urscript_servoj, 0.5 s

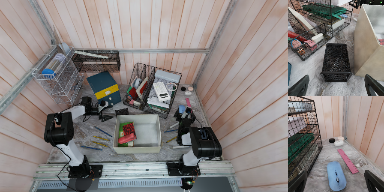R joints -2 90 11 73 19 4, 357 -371 122, 93 -35 -10, -35 -93 -5, 97. L joints 5 106 62 -28 68 70, 368 184 107, 20 -91 -37, -98 -21 0, 93. Camera -120 -55 886, 63 -1 -77, -2 -100 0
servoj([-0.0297, 1.5658, 0.1954, 1.2730, 0.3271, 0.0772]) # right
rq_move(0) # right
servoj([0.0922, 1.8470, 1.0906, -0.4848, 1.1787, 1.2198]) # left
rq_move(10) # left

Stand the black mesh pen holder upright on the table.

servoj([0.0025, 1.9440, 0.9776, -0.0878, 1.1337, 1.0163]) # left
rq_move(11) # left
